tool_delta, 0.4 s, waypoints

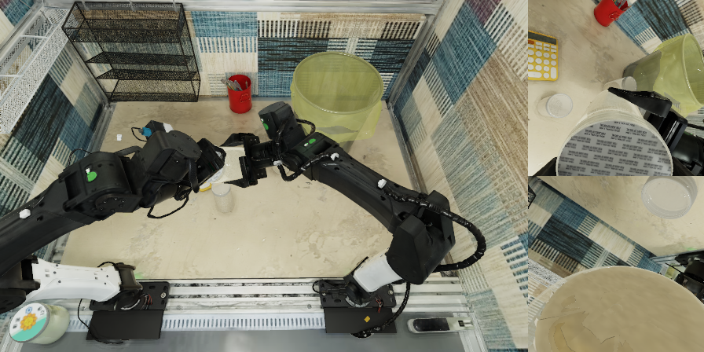R -88 585 388, -86 50 9, 21 50 -84, 81. L -117 512 339, 34 65 68, 73 -64 25, 86. Camera 842, 1 85 52, 100 -1 0

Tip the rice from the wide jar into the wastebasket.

R496499500501497499459 L498497504502501501460
